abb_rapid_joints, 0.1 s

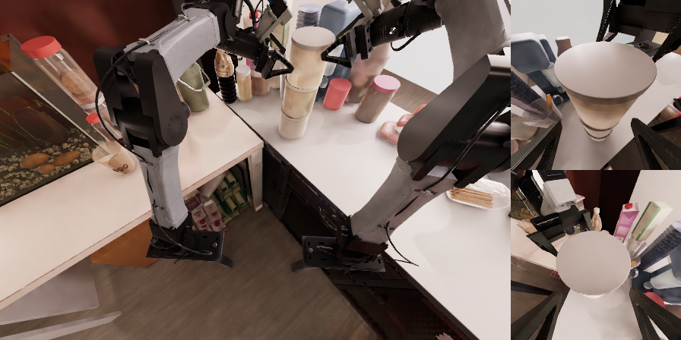R joints -10 105 115 -68 -51 -54, 430 -161 333, 47 71 -52, 85 -52 5, 91. L joints -15 117 114 -41 55 39, 453 -47 289, 18 -90 -40, -98 -19 -1, 92. Camera -75 -1 563, 51 5 -86, 6 -100 -3
T_ROB_R: MoveAbsJ [-9.9,104.8,115.2,-67.8,-51.4,-53.8], vmax, fine, tool0;
T_ROB_R: g_MoveTo 91.5;
T_ROB_L: MoveAbsJ [-15.4,116.8,113.7,-41.3,55.5,39.2], vmax, fine, tool0;
T_ROB_L: g_MoveTo 92.2;

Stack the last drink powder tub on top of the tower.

T_ROB_R: MoveAbsJ [-15.9,98.0,113.6,-70.1,-51.9,-56.5], vmax, fine, tool0;
T_ROB_R: g_MoveTo 92.2;
T_ROB_L: MoveAbsJ [-9.7,115.0,117.8,-51.5,60.1,49.7], vmax, fine, tool0;
